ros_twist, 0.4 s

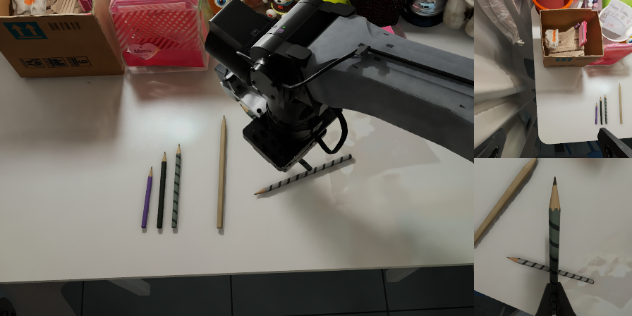R 255 -28 64, 1 1 -100, 70 -71 1, 6. L 273 352 308, 47 -2 -88, -2 -100 1, 94. Camera 0 -5 709, 35 6 -93, 2 -100 -6

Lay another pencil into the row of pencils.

right_twist: {linear: {x: -0.040, y: 0.115, z: 0.000}, angular: {x: -0.01, y: 0.00, z: -0.52}}
right_gripper: {position: 0.000}
left_twist: {linear: {x: 0.000, y: 0.000, z: 0.000}, angular: {x: 0.00, y: 0.00, z: 0.00}}
left_gripper: {position: 0.095}
